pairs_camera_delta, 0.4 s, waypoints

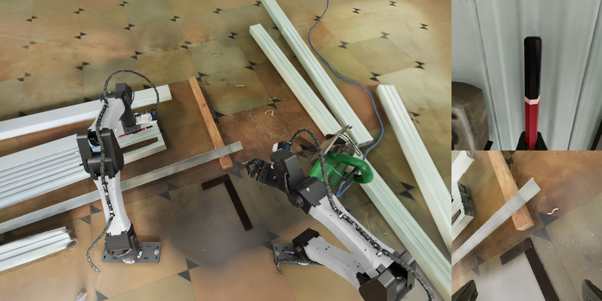R 116 66 842, -39 -17 91, 83 35 42, 93. L -397 -84 1076, -8 39 92, 38 86 -33, 7. Camera 932, 0 -53 -85

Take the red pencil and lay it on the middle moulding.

R: grip=+1 | L: position x=-1 y=+3 z=+2 rotation rx=-0.2 ry=+0.3 rz=-1.2 grip=-7
